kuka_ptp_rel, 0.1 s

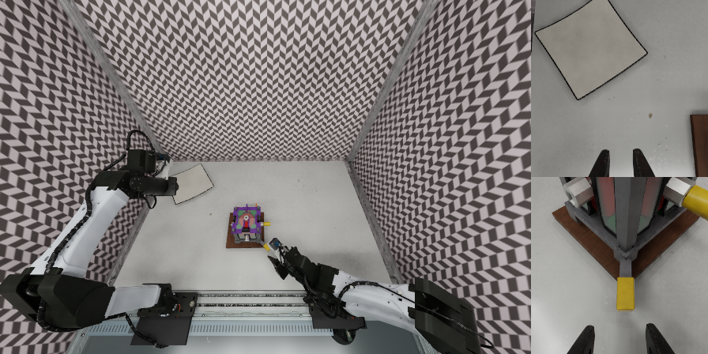R joints 62 56 8 11 12 8, 160 -82 63, 55 59 -59, 73 -68 0, 38. L joints -1 80 81 -57 -1 0, 356 306 252, 56 0 -83, 0 -100 0, 17. Camera -45 -55 799, 63 1 -77, 0 -100 -1

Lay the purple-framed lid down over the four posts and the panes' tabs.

R: PTP_REL {A1 0.07, A2 0.11, A3 -0.05, A4 0.09, A5 0.19, A6 -0.02}
R: GRIP(38.2)
L: PTP_REL {A1 0.08, A2 0.00, A3 -0.06, A4 0.08, A5 0.04, A6 0.07}
L: GRIP(17.2)
